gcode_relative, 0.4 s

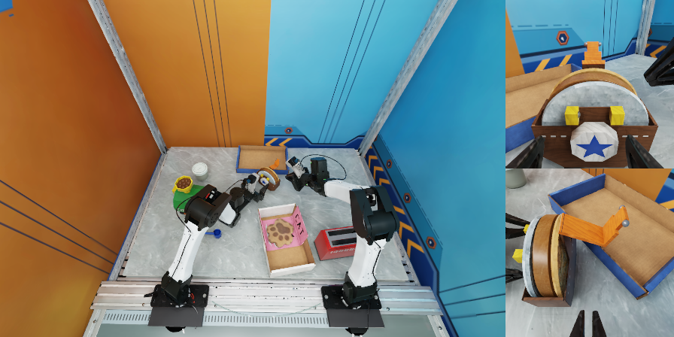R 481 -119 90, 55 63 -54, 76 -65 2, 7. L 470 10 66, 78 -63 -2, -63 -78 -1, 70. Camera -123 40 882, 64 1 -77, 1 -100 0

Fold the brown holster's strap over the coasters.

T1 G91 G1 X7.6 Y-6.0 Z1.1 A1.6 B-1.6 C0.0 S4.8
T2 G91 G1 X5.6 Y-4.8 Z-0.1 A0.0 B0.0 C0.4 S69.6
